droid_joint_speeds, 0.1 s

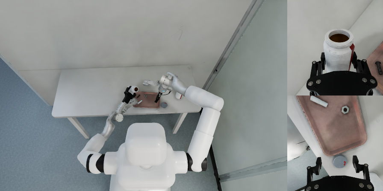R joints 112 21 -128 -75 74 48 37, 517 -109 116, 12 15 -98, 92 -38 6, 66. L joints -17 27 38 -86 13 -1 8, 589 84 107, 90 -44 4, -29 -67 -69, 52. Camera -147 31 1257, 51 -3 -86, -1 -100 2

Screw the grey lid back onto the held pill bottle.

[0.05, -0.23, -0.42, 0.17, -0.49, -0.25, 0.57, 0.01, 0.00, 0.00, 0.00, 0.00, 0.00, 0.00, 0.00, 0.83]
